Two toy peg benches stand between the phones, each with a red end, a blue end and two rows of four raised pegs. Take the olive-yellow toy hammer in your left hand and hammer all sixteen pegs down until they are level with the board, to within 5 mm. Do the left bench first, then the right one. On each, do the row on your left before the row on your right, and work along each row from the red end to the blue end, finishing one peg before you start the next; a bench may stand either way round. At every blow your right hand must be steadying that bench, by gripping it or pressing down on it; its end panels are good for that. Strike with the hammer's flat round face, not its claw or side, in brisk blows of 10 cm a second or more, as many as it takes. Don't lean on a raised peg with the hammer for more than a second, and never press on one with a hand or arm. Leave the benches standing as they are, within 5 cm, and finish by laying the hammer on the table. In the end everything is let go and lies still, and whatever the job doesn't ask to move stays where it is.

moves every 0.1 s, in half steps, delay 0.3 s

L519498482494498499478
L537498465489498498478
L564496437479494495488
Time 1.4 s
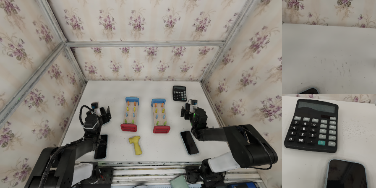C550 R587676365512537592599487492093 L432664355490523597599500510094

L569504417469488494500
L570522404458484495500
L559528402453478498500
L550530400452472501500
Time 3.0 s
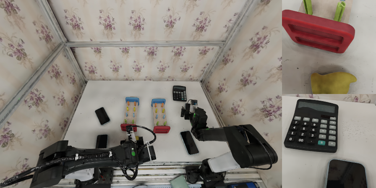C550 R587676365512537592599487492093 L488673306491571569598495518073

L499518457483488511500
L484508472489492515500
L475502485494496516500
L470498491498498518500
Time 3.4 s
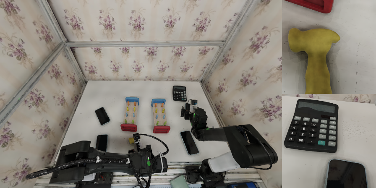C550 R587676365512537592599487492093 L498679295491580560597492525073

L468498495499500520500
L468498495499500520500
L468498495499500520500
L471496496501500519500
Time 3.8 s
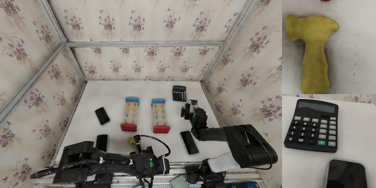C550 R587676365512537592599487492093 L499680293491582557596491528072

L476496497500500514500
L480496499501500512500
L487498502500500507500
L494498502
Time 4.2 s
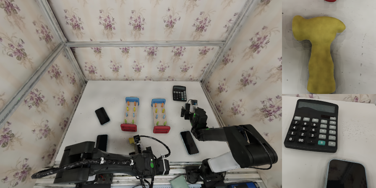C550 R587676365512537592599487492093 L497680292487582556596496528072

hold
hold
hold
hold
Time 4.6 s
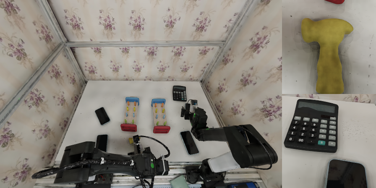C550 R587676365512537592599487492093 L495680292484581556596500528072

L499524516502500499495
L493548529502498499495
L489572541
L489584551
L500574546
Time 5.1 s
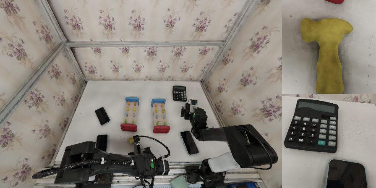C550 R587676365512537592599487492093 L495681293484581556596500528070

L508560540504502492500
L513538530504504492500
L511526524504502492500
L507514517504502495500
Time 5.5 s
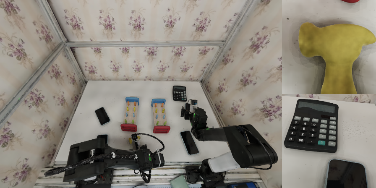C550 R587676365512537592599487492093 L492694299480581554595503530068

L502510513
L497508509
L496506508
L494506509
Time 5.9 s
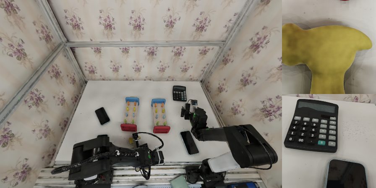C550 R587676365512537592599487492093 L493696301482582555595500530068

L493506507
L495504506
L499502506
L501500504
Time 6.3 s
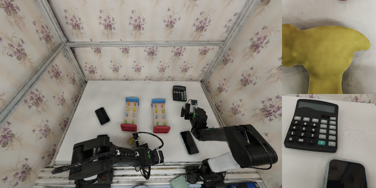C550 R587676365512537592599487492093 L493697301483582555595500530068

hold
hold
hold
hold
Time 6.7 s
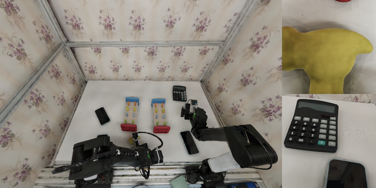C550 R587676365512537592599487492093 L493697302483581556596500529068

R484486501507492495479 L500500500500500500460
R467470501515482490479 L500500500500500500460
R445446501528470484488 L499500498500500500460
R425422503537460480500 L500500500500500500463
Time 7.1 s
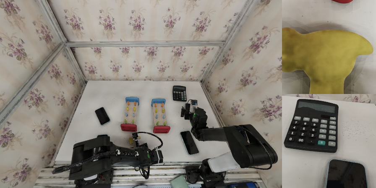C550 R587676365512537592599486492089 L493697302483581556596500529059

R414402505546454476500 L500500500500500500464
R411388508551452475500 L500500500500500500464
R410382506555450474500 L500472500
R407380503555450474500 L500442500
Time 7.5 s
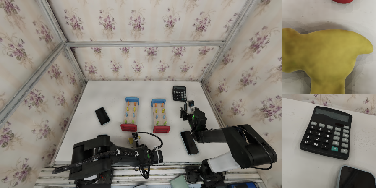C550 R579673364502530595598479505073 L493697302483581556596500529037

R406380501555448474500 L498398504500504500490
R403378501555448474500 L502360511501508497490
R403374503558448475500 L497342514501514497490
R401378500558448475500 L484344516499518503490
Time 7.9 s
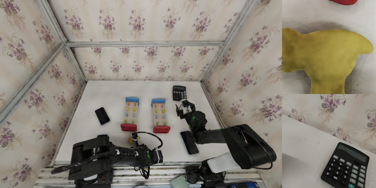C550 R567662365480513597591465523073 L492695302482581556596501529037

R401394497555446474500 L473354524498528508490
R402416495552446474500 L468358534498536511490
R401438493551446472500 L465380551498554511490
R400450488551446472500 L469402560497570509490
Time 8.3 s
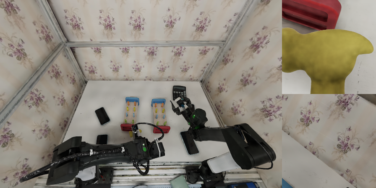C550 R551646366454493588576445535073 L494670306490581558597496523037

R401462486552446474500 L475436566496582508490
R405470485552448474500 L491458569496592505490
R407484484554448475500 L506480569497598502490
R407494484552448474500 L517486571498604497490
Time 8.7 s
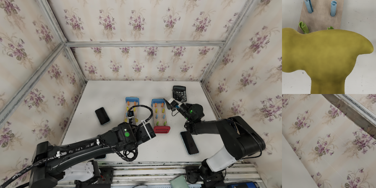C550 R539642367434486573560431541073 L486655315496581559600501506037

R408500483552448474500 L525480572502606492490
R410504482551448475500 L530472576505608487490
R410510482551448475500 L534470578507610485490
R411518483548448474500 L538460583512610482490
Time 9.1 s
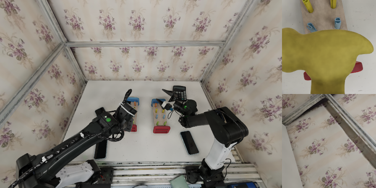C550 R523643367413482546537414536073 L476655329512586549594506467037

R414526484544450472500 L534450586514610478490
R415532486540450470500 L529448582517608479490
R423536487534454472500 L522452575514606481490
R430540490530458472500 L517458568511604480490
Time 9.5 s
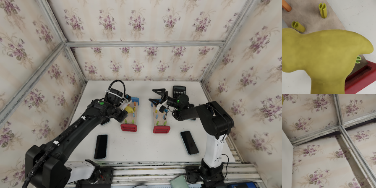C550 R510644366403484518519404519073 L473658342530589533573501432037

R448542492517468476500 L517458556509594482490
R461540493511476480500 L515462543508584480490
R478536496503486486500 L518464519506568481490
R487530499498492489500 L521464505505554482490
